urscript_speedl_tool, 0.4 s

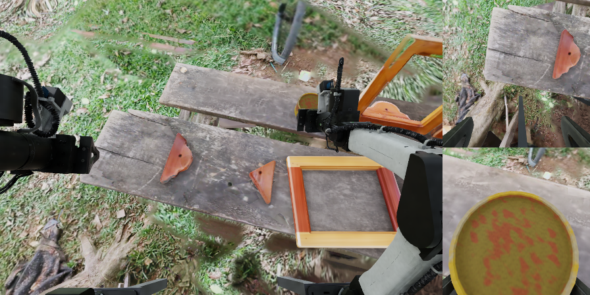R 299 651 427, -1 73 68, 100 0 3, 92. L -307 444 201, -1 92 39, 100 3 -6, 93. Camera 699, 0 90 44, 100 0 0

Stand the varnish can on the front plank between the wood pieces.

speedl(in_tool([0.003, -0.001, -0.001, -0.02, 0.01, 0.00]), a=5) # right
rq_move(44) # right
speedl(in_tool([0.000, 0.000, 0.000, 0.00, 0.00, 0.00]), a=5) # left
rq_move(1) # left
